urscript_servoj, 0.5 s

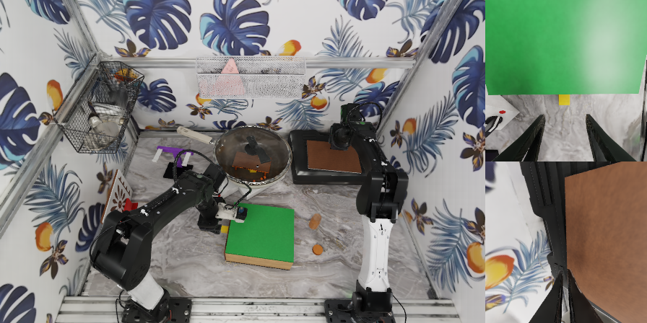R joints 0 137 130 -46 0 94, 611 -325 134, 59 -3 -81, -80 10 -59, 7. L joints -24 93 68 -60 13 69, 250 129 99, -4 -24 -97, -99 13 1, 55. Camera -122 54 902, 62 0 -78, 0 -100 1
servoj([-0.0084, 2.3989, 2.2731, -0.7987, 0.0078, 1.6491]) # right
rq_move(237) # right
servoj([-0.4198, 1.6278, 1.1868, -1.0409, 0.2313, 1.2040]) # left
rq_move(104) # left

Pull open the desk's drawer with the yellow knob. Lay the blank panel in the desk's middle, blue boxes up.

servoj([-0.0118, 2.4298, 2.3007, -0.7666, 0.0444, 1.6278]) # right
rq_move(238) # right
servoj([-0.4198, 1.6278, 1.1868, -1.0388, 0.2327, 1.2040]) # left
rq_move(107) # left
